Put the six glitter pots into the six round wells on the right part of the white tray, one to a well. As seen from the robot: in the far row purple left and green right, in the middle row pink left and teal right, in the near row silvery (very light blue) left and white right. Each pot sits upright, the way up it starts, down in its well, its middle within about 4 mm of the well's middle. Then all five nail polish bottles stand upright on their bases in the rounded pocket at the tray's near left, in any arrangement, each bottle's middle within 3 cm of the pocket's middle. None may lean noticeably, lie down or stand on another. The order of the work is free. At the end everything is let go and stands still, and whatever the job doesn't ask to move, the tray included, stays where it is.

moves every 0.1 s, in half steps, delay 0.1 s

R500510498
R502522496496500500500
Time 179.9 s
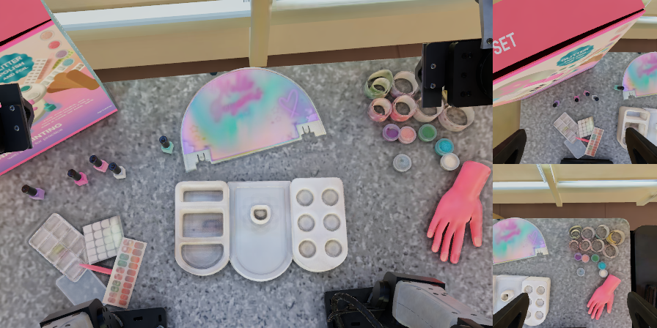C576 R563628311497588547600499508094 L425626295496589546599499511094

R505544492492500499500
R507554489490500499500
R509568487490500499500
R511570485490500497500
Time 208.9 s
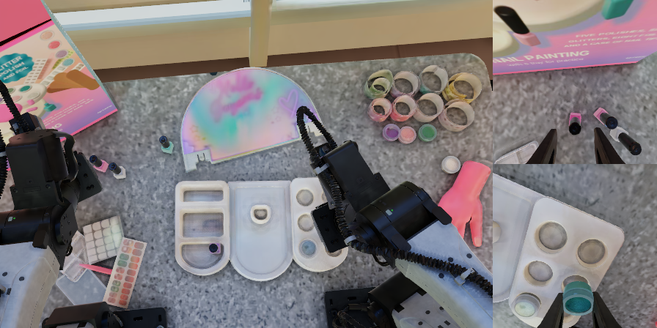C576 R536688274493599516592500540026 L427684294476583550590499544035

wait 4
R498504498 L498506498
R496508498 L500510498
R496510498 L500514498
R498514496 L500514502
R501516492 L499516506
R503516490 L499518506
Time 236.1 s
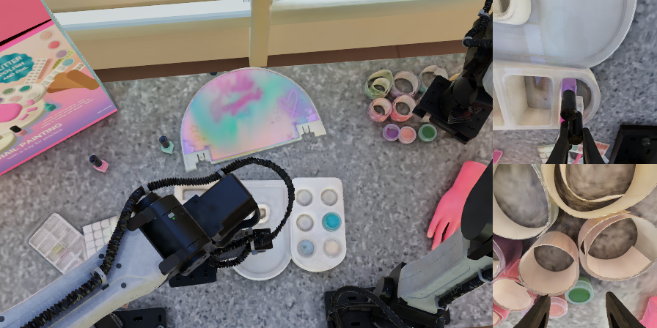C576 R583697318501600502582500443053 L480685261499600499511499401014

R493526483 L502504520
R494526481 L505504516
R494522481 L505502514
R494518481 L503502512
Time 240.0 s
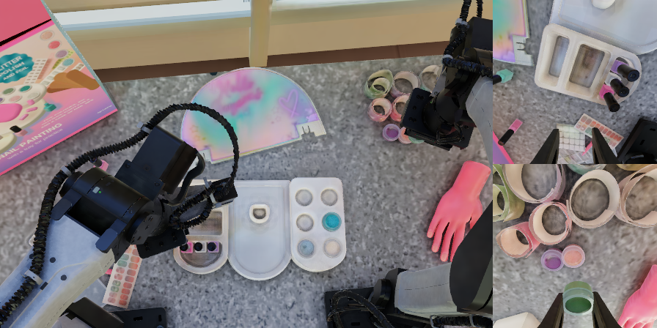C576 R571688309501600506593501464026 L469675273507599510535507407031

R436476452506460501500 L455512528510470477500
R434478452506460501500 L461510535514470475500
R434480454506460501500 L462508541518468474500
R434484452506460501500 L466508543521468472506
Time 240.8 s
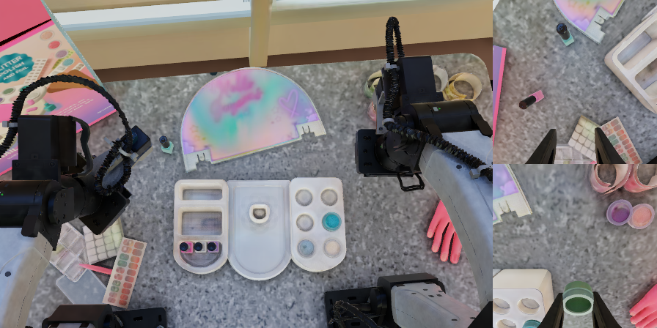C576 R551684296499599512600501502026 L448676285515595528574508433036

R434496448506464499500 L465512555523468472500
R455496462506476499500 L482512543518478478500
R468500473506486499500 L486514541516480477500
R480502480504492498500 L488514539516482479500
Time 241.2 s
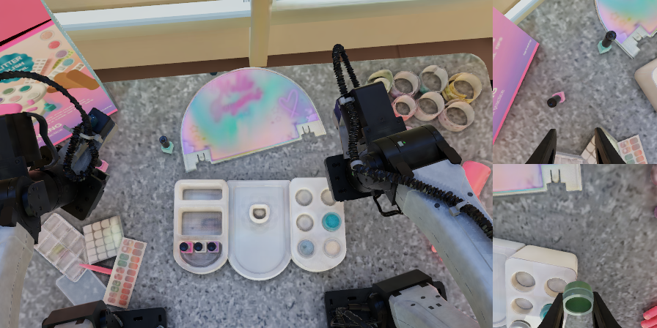C576 R540685289495599514598502521026 L441678292517591539585507447036

R481502482506490499500 L485518537514480479500
R485500491508492499500 L487516533514482481500
R490502495510494499500 L496516528514486483500
R494502497510496499500 L500518522511490485500
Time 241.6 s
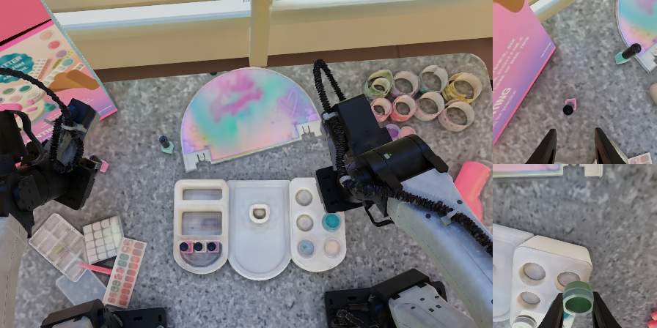C576 R537686285495599512596502526026 L436679296518588545590504457036

R496502504510496499500 L505522516509492487500
R495500508512496499500 L505522514509492487500
R495500510512496499500 L505520514509492489500
R495502508512496499500 L505520514509492489500
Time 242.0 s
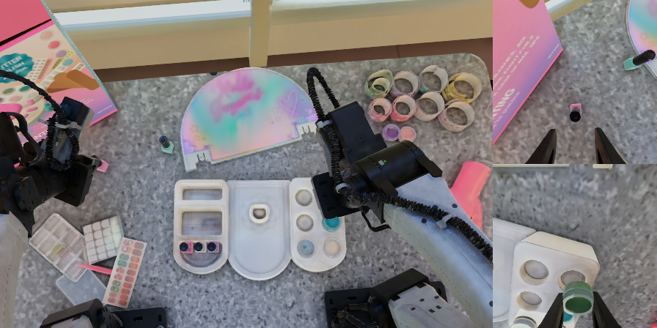C576 R536688283495599511596502529026 L435682298518586548592503461036

R495500508512496499500 L507516513509494489500
R497496510510498499500 L509512509507496489500
R499492512510500501500 L509508507507498491500
R499492512510500501500 L512508505505500490500
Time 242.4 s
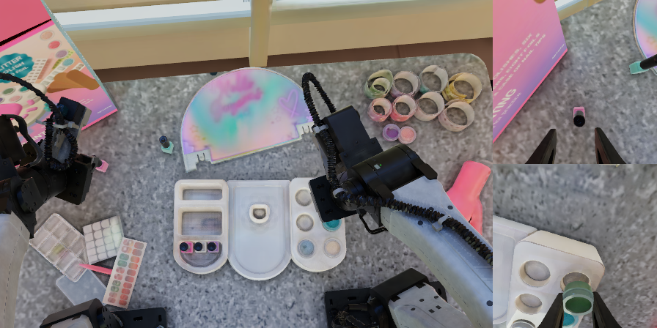C576 R535689283495599512595501530026 L434683299517585550593502464036

R499492512510500501500 L512508503505500490500
R499492512510500501500 L514510501503500490500
R501492510510500499500 L512506501503500492500
R501494506506500499500 L508502503
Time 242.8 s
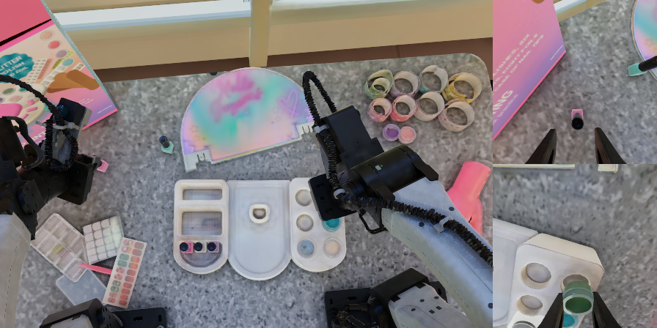C576 R535689284494599514595501530026 L435684299519584551593500465036

L504500502
hold
hold
hold
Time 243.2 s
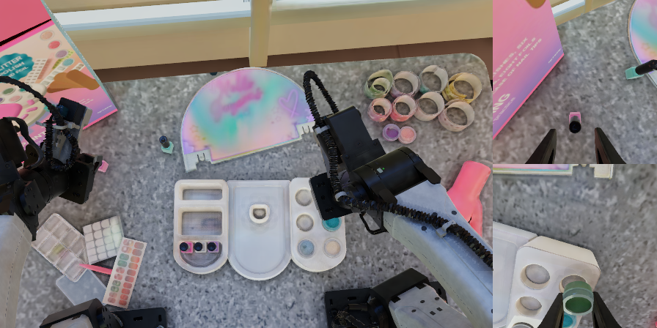C576 R535688285495599516595500530026 L435684300521583552593499464036

hold
R496504498 L500506500500496502500
R492508495 L500510500500494502500
R495510493 L498512502500490502500
R498510496 L494510503500488504500
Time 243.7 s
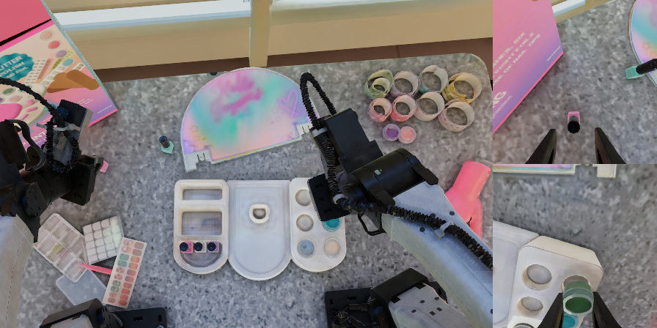C576 R535689284495599516595500531026 L436685299521583552594497466036

R500508498 L493512505500490504500
R500508498 L493514505499492506500
R500508498 L492518505499494508500
R502508496 L492518505499496508500
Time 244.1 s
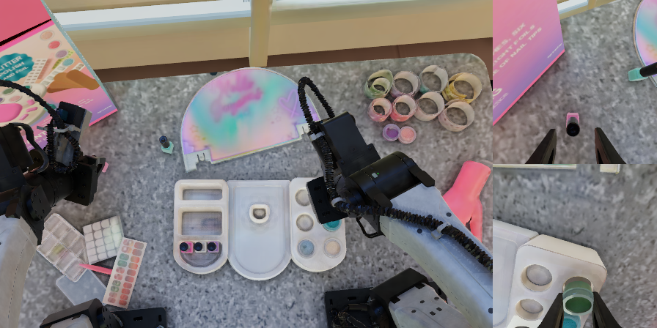C576 R535690283495599516595500530026 L436687299520583553595495470036

R502506498 L492516505501496508500
R500504498 L492512505501498508500
R500504498 L492510503501498508500
L492508505499498510500
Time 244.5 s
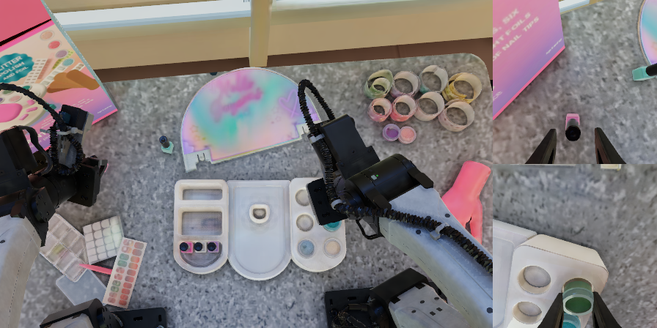C576 R535691283495599516595500530026 L436690299520582553596495471036

L494506503499498508500
L494504503499498508500
L494504501499498508500
L494504501499498508500
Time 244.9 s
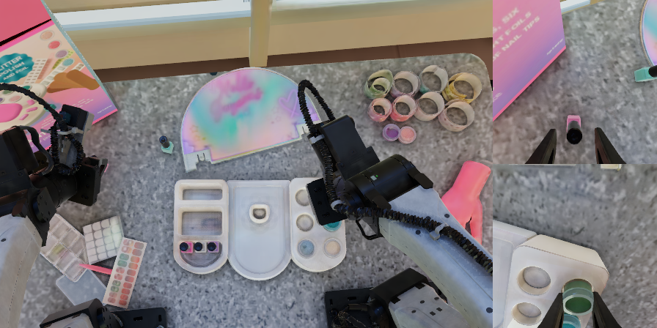C576 R535691283495599516595500530026 L436690300520582553596496471036

L494504501499498508500
L494502501499498508500
L494500499
L496500500
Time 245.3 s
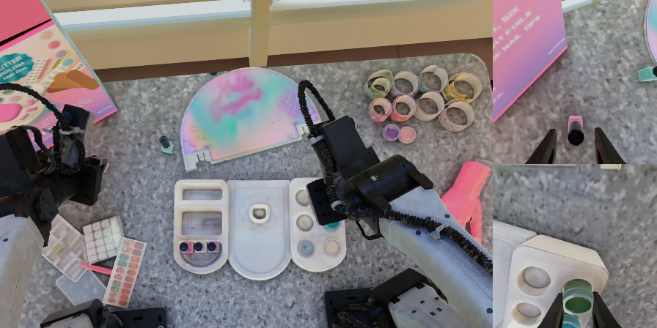C576 R535692283495599516595500530026 L435691300517583553596498472036

hold
hold
hold
hold
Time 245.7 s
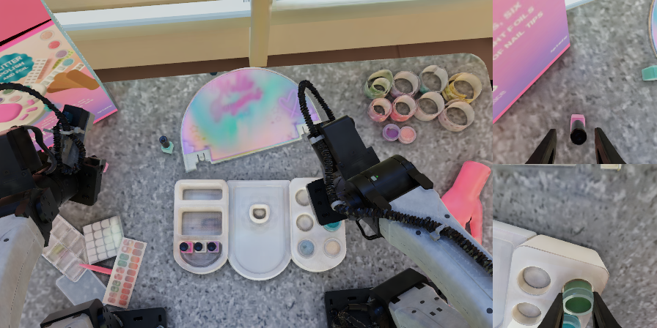C576 R535692283495599516595500530026 L435691300516583553596499472036

R500500498500500500514 L502498500500502498472
R500500498500500500511 L502498500500502498472
R500500500500500500506 L502498500500502500486
hold
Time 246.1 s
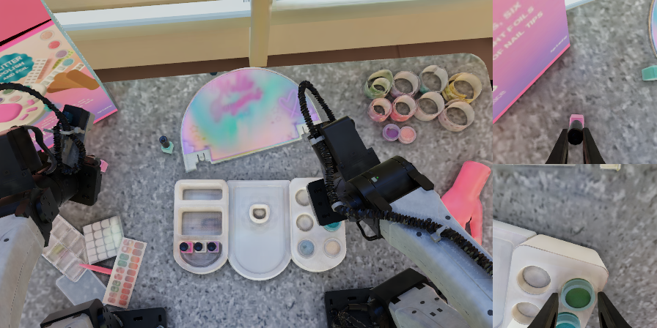C576 R535691283495598517595500530037 L435691300516583553596499472014

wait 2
R500496500 L502486500500500498505
R500492500 L502474500
R500486500 L506448499500498498500
R498480502 L512424501502494500500
R500474504500498502500 L528408502502492500500
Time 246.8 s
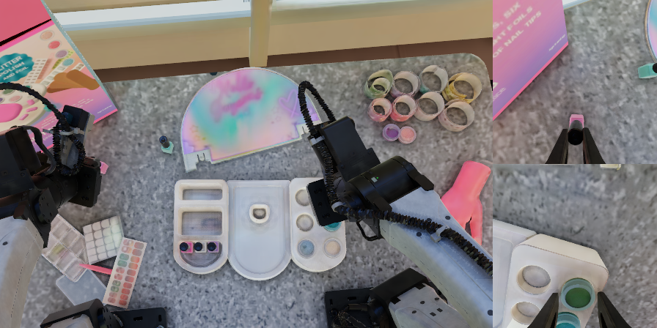C576 R535692283495599516595499530037 L435688299516583553596499472014

R499468508 L541412494498488500500
R499464512504496504500 L541428486494484499500
R503462516506494505500 L544442478492480499500
R509464517504492504500 L548450474492476499500
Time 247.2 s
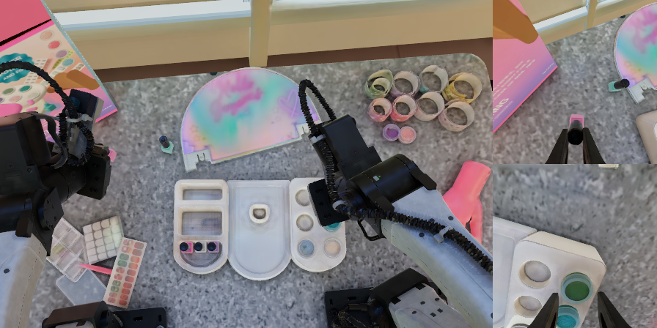C576 R535690283496599516595499530037 L444675300516582555596500472014

R510464519504490502500 L555450473494476499500
R505468514504490502500 L534458481496476502500
R505472516504488504500 L530462479498474502500
R508474519504488504500 L534466475498470502500
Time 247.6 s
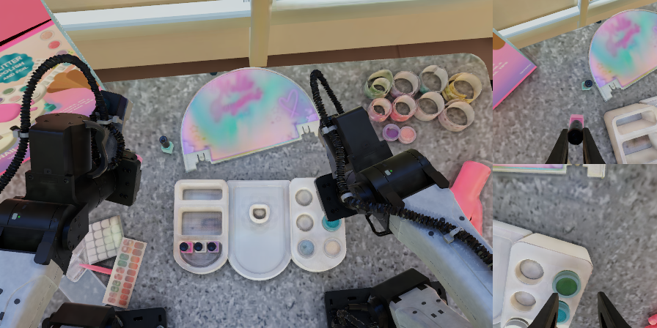C576 R538687284496598517595498531037 L455670296516583553597498474014

R514472523505486507500 L551462468500472502500
R506472521505486507500 L532464479504474502500
R510474523505484507500 L521466472504470502500
R514474527505482507500 L522470460504468504500
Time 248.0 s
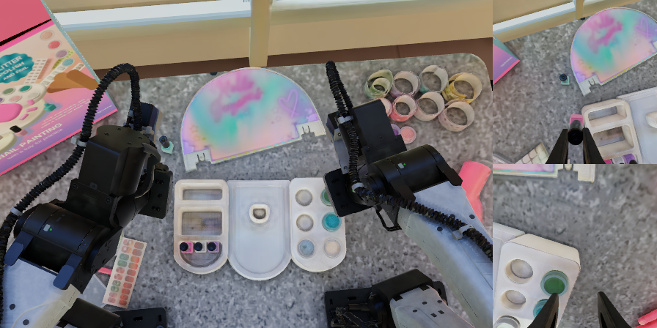C576 R541686286495598517594499533037 L466668290514584552597498478014

R521474534505482507500 L533468449506470505500
R513476529505482507500 L517468463506470503500
R511482529505480507500 L504472460508466503500
R513486529503480506500 L500476452508466503500
